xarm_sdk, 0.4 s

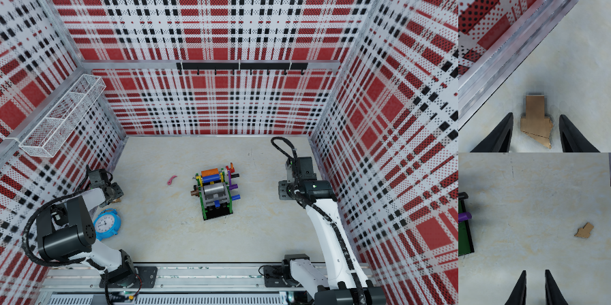R 256 -296 203, 50 0 -86, 1 -100 0, 19. L 326 481 37, 43 38 -82, 66 -75 0, 49. Camera -124 -71 879, 65 0 -76, 0 -100 0
right.set_servo_cartesian([256.0, -296.1, 203.5, 180.0, -30.2, 0.3])
right.set_gripper_position(169)
left.set_servo_cartesian([326.0, 480.8, 36.9, 180.0, -34.6, 41.5])
left.set_gripper_position(444)

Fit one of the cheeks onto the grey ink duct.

right.set_servo_cartesian([256.1, -296.1, 203.4, 180.0, -30.2, 0.4])
right.set_gripper_position(170)
left.set_servo_cartesian([333.6, 488.5, 26.4, 179.7, -35.3, 41.4])
left.set_gripper_position(443)
